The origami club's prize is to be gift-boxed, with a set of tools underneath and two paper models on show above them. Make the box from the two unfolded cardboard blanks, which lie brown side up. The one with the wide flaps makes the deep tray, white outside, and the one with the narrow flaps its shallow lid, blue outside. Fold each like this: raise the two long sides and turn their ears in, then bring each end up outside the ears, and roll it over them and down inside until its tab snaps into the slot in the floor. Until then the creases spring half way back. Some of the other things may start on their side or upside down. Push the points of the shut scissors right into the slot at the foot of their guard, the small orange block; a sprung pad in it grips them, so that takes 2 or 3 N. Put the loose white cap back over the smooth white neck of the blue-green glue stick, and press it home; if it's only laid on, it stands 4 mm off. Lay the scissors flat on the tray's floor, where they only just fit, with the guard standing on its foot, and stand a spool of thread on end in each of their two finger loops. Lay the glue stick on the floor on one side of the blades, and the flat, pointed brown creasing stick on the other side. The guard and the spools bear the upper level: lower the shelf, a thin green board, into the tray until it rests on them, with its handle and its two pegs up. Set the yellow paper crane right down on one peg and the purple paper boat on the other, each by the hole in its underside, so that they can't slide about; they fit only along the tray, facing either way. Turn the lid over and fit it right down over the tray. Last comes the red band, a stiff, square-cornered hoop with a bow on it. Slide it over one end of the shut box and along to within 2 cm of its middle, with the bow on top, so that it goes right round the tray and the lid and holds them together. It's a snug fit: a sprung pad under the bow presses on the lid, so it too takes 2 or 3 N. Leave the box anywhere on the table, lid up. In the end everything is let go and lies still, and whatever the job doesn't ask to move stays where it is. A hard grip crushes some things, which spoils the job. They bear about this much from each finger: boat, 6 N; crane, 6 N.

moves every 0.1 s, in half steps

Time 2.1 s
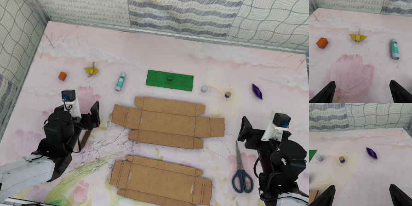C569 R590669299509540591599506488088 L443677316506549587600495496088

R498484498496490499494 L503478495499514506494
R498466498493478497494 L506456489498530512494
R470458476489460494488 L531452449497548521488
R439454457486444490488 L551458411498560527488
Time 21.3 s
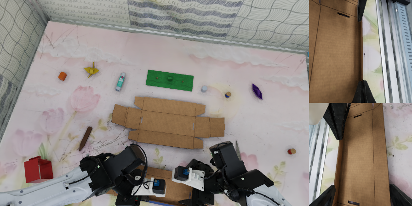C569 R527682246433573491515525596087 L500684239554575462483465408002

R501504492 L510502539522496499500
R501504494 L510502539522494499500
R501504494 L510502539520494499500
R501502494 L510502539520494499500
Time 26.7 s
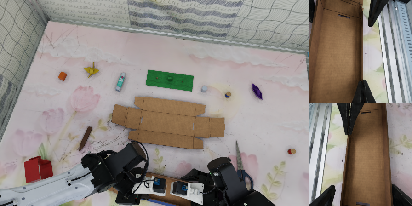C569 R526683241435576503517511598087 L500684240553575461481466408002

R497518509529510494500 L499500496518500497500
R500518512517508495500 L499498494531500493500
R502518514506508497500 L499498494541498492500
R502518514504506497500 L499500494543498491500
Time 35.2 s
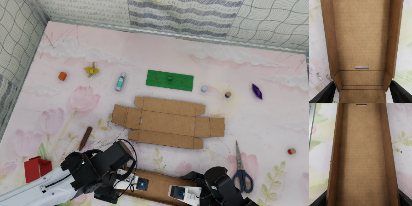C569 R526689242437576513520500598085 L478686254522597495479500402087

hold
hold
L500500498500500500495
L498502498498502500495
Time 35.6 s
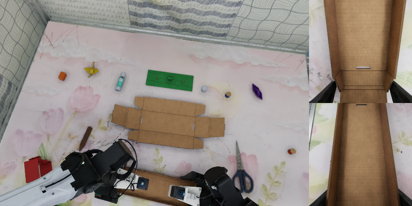C569 R526689242437576513520500598085 L478686254523597496480500402086

L498502498498502500494
L498502498498502500494
L500500498500502500494
L500500498500502500494
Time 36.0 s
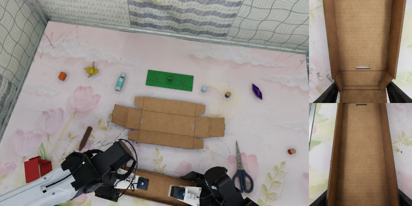C569 R526689242437576513520500598085 L478686254522597495480500402076

L500500498500502500494
L500500500500500498494
L500500500500500500494
L500500498500502500494
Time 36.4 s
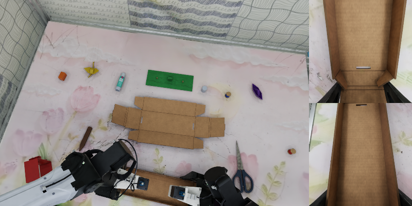C569 R526689242437576513520500598085 L478686254522597495480500402068

L500500498500502500494
L500500500500500500494
L500500500500500500494
L500500498498500500494
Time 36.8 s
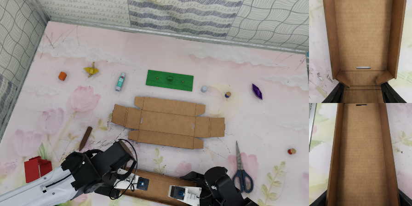C569 R526689242436576513520500598085 L478686254522597495480500402060

L500500498498500500494
L500500498498500500494
L500500498500500500494
L500500498500500500494
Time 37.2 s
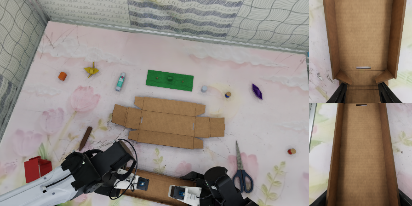C569 R526689242436576513520500598085 L478686254522597495480500402052

L500500498498500500494
L500500500498500500494
L500500500500500500494
L500500498500500498494
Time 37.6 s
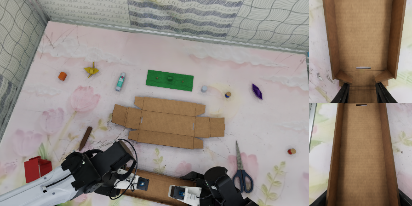C569 R526689242436576513520500598085 L478686254522597495480500402042

L500500498500500498494
L500500500500500500494
L500500498500500500494
L500500500500500500494
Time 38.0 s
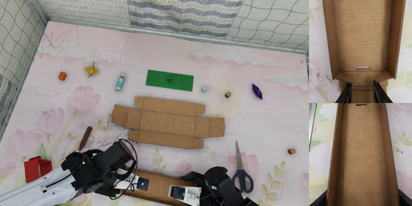C569 R526689242436576513520500598085 L478686254523597495480500402033

L498500500500500500494
L498500500500500500494
L500500498500500500494
hold
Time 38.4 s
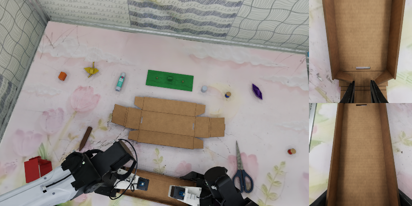C569 R526689242436576513520500598085 L478686254523597495479500402025

hold
hold
hold
L488482502498496500500
L478466503498490500500
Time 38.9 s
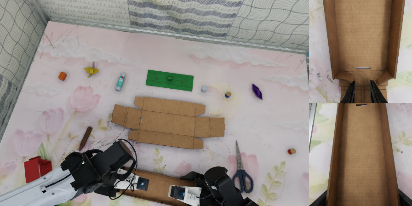C569 R526689242436576513520500598085 L478686254523597495480500402025

L471462506492468499500
L469466509486448502500
L471480506480430503500
L473488506476418504500
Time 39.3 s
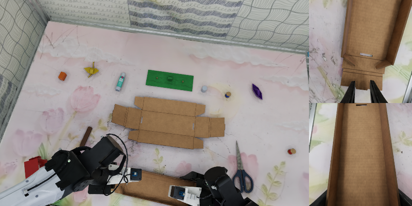C569 R526689242436576513520500598085 L473682255524597496503495400025

L474490504474412502500
L474494504474408502500
L472498500472406502500
L469504499470404504500
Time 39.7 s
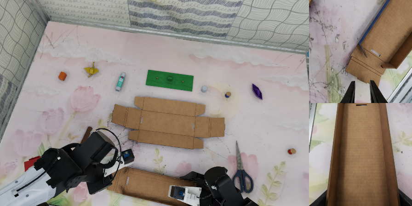C569 R526689242436576513520500598085 L469680257527596496545484412025

L467504497470404504500
L469504499470404504500
L469506499472406504500
L471508498472406504500
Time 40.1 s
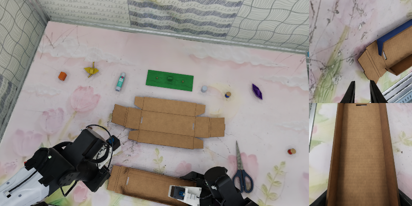C569 R526689242436576513520500598085 L465680257528596496579475443025

L473516498474416504500
L475522498477426506500
L482532499484448504500
L490540500490468503500
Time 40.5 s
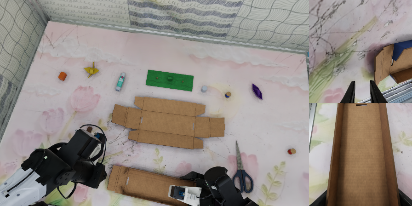C569 R526689242436576513520500598085 L462683255527596495592472474025

L496538503496482503500
L499532508500490502500
L500520510502492500500
L500512510502494500500
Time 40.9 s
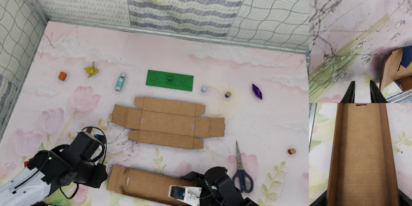C569 R526689242436576513520500598085 L462687255528596495593472478025

L497508507
L497508505
L494508503
L494508503
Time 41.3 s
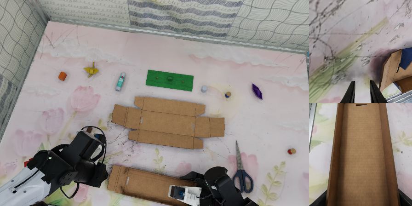C569 R526689242436576513520500598085 L462687256528596495593471479025

L494508501
L496506501
L496504503
hold
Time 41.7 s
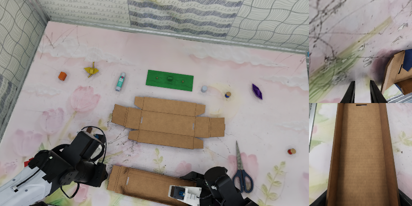C569 R526689242436576513520500598085 L462688256528596495594471480025

hold
L514498498499500494500
L529498494498500486500
L543494491496500474500
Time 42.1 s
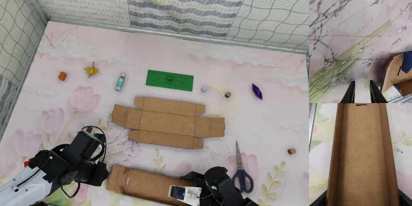C569 R526689242436576513520500598085 L463688256530595495593470482025

L551490488493502467500
L553480488491502455500
L553472490490504447500
L557464489489504441500
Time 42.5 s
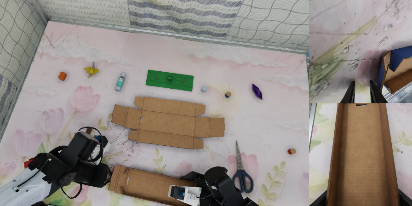C569 R526689242436576513520500598085 L468688254546589491588454486024

L563456490493506438500
L567458490498510446500
L564462492499510456500
L556466496501508464500
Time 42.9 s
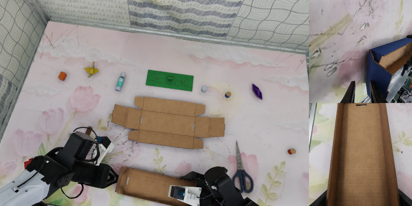C569 R526689242436576513520500598085 L474686253562578488577437488024

L544470497502506471500
L540478498501504478500
L536482497502504484500
L538484494502504486500
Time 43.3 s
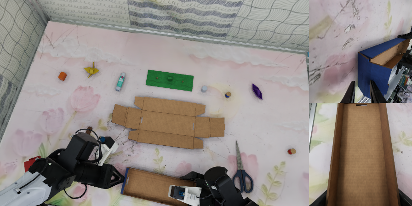C569 R526689242436576513520500598085 L478684252567573488572432488024

L536486495502504488500
L534490495500504488500
L526490498500504490500
L520492499501504492500
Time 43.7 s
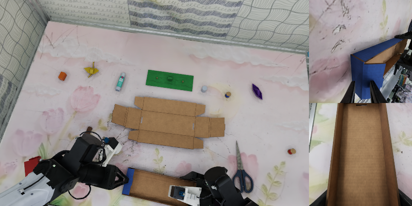C569 R526689242436576513520500598085 L481684252568572488571431488024

L516490500501504492500
L514490498501504492500
L514490498501504494500
L512490498503504493500
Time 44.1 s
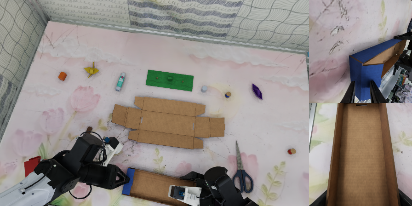C569 R526689242436576513520500598085 L482684252569572488570430488024

L510490499501504494500
L508492499501504496500
L504494499
L504496499
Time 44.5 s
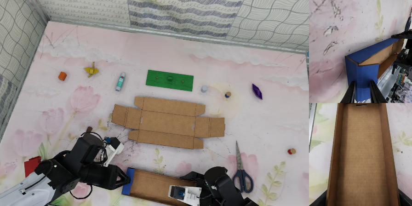C569 R526689242436576513520500598085 L483683252570570487569429487024

L502496500
hold
L502496500
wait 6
L502502502504498516500
L504506501507498531500
L504510501509496545500
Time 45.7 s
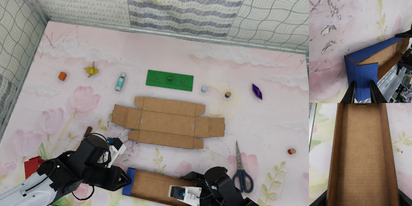C569 R526689242437576513520500598085 L483683251565575487573434484024

L503512504509494549500
L503516504508492551500
L501516506508492551500
L501520506510492553500
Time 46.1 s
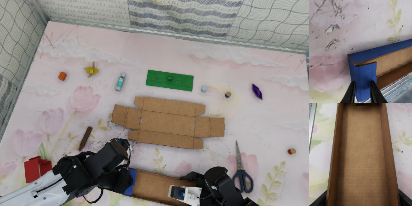C569 R526689242437576512520500598085 L484684251539592492589461478024

L501520506510492553500
L499522506512490553500
L499522506512490551500
L499518506509490535500
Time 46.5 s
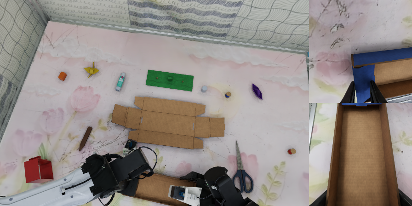C569 R526689242437576512520500598085 L484686251512599497596488476024

L497516507507490519500
L499512508505490505500
L499512508505492503500
L499512508505492503500
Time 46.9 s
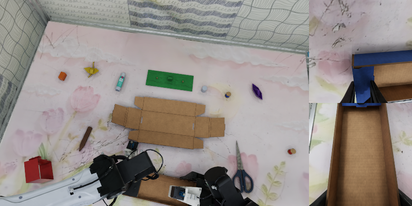C569 R526689242437576512520500598085 L484686251507600498597492477024

L499512508505492503500
L499510508502494502500
L499508506
L499504506
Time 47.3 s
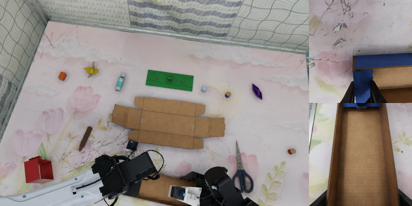C569 R526689242437576512520500598085 L484687251507600499598493479024

L499504504
L501502504
L500502502
hold
L496502503503500506494
L492502503504500514494
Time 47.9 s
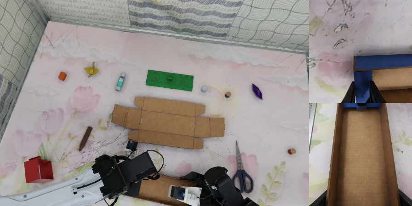C569 R526689242437576512520500598085 L483687251505600499598495480021

L490502503505500519488
L488496504505500521490
L492490501504500516491
L496490501503500510494
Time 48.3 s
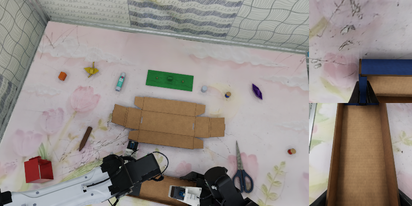C569 R526689242437576512520500598085 L482688252497600501598503480009

L500490500501500506495
L500490500501502504495
L500490500501502504495
L500490500501502504504
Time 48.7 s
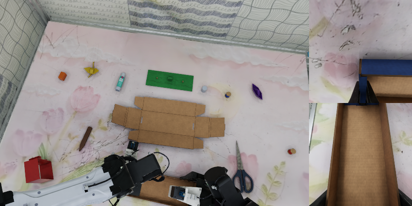C569 R526689242437576512520500598085 L482688252495600502598505480009

L500490500
L500490500
L500492500
L500494500
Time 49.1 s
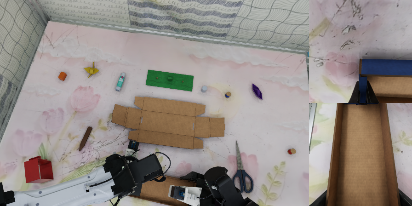C569 R526689242437576513520500598085 L482688252494600502598506480009

L502494500
L502496500
L502496500
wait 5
R498500502502500500514
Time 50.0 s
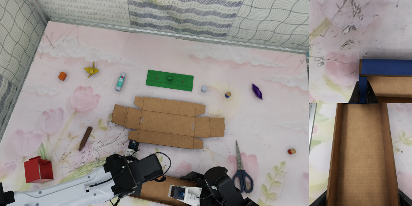C569 R526689242437576512520501598085 L482688252494600502598506480009

hold
hold
L494504499
R499500504 L490506498
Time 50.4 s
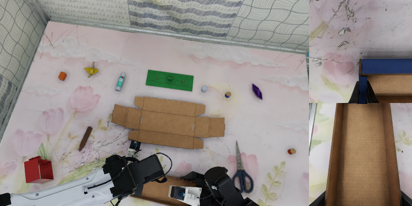C569 R526689242437576512520501598087 L483686252497600503598504479009

L490506498
R521484505499498492500 L490506498
R545468505497496482500 L490506498
R559456503496494476500 L491506497
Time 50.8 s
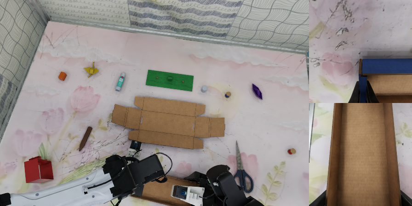C569 R531689241443581509521504598087 L485686252498600503598502478009

R554448508503492479500 L487506496
R540448512508488485500 L481506497499498508500
R521458517511488492500 L479506497499498508500
R512458525514488496500 L480506499499498508500
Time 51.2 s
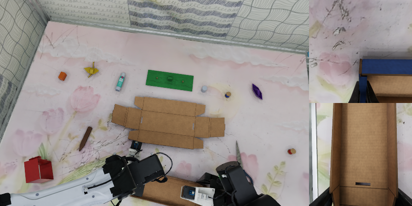C569 R539685239452588503520508598087 L485686252499600502598502478009

R506458529518490499500 L482506499501498508500
R502452540521490503500 L492504501
R493450550527490506500
R490450556528492508500 L504502501
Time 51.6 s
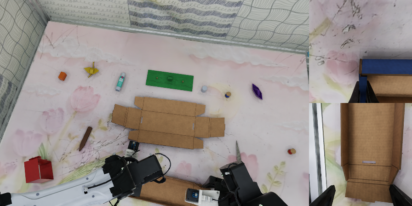C569 R544684235459591496518513597087 L482687252494600503598506479009

R488452556529492508500 L506502499
R491452558529492508500 L506502499
R489452558530492510500 L506502499
R483456559530494512500 L504502499500494498500
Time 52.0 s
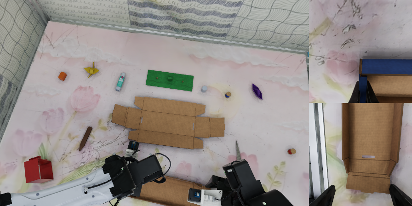C569 R546682235462592494517513598087 L482687252494600503598506480009

R478460558530494514500 L504502499500488498500
R474462558533494515500 L504500499500488498500
R473462561533494515500 L506500499500492498500
R473462563533496515500 L504500499
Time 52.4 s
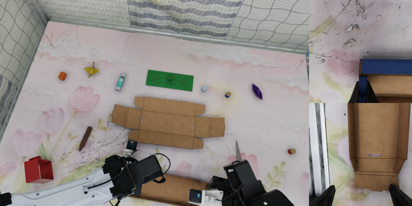C569 R546682235463593493517514598087 L482687252494600503599506484009

R473464563533496515500 L506500499
R474468557530496514500 L504500499
R479476546524496513500 L504500499
R483486533516498510500 L504500499
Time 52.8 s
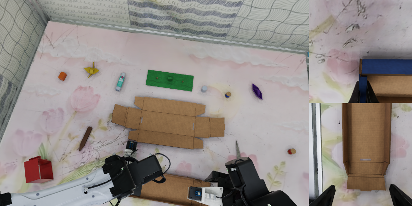C569 R545678240459591502514504599087 L482687252495600503599506485009

R487490522509498507500 L504500499
R490494514505500505500 L504500499
R493498505
hold
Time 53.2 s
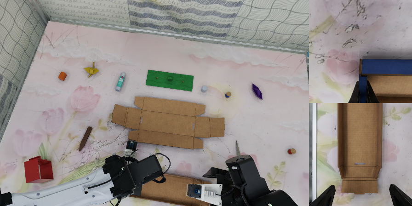C569 R543677243457590506514500599087 L482687252495600503599506485009

R499502496
R501504496
R501504496
R501504496
